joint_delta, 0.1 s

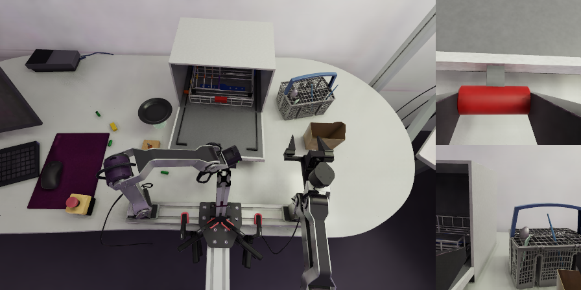R joints -3 0 2 -2 -2 -2, 235 -303 209, 100 -4 -3, -4 -100 3, 89. L joints -67 95 56 -39 -21 -63, 189 25 80, 42 -3 -91, -6 -100 0, 52. Camera -188 14 920, 48 0 -88, 2 -100 1

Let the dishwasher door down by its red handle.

L503523482540513506459
